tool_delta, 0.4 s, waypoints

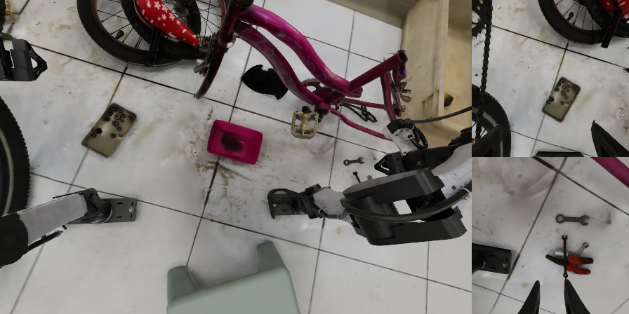R 501 548 114, -3 99 11, 98 0 22, 23. L -364 401 257, -2 87 48, 100 0 4, 92. Camera 721, 13 97 22, 99 -13 0

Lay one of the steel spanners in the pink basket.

R461533615502486492499
